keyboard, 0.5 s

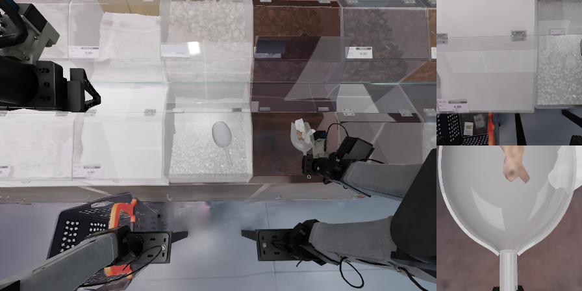R 344 593 225, 2 85 53, 100 -2 0, 12. L -278 256 221, -1 88 48, 100 2 0, 92. Camera 671, 2 90 43, 100 -2 0

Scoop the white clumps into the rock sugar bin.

R> a86 r55 s37 i1 q14 x12
